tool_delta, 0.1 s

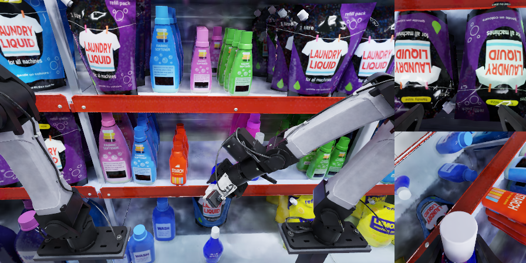R 59 467 475, -56 76 33, -64 -65 42, 40. L -562 294 418, -1 56 83, -100 0 -1, 92. Camera 519, 1 49 87, 100 -1 0

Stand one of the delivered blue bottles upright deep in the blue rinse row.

R502554479475494526460 L500500500
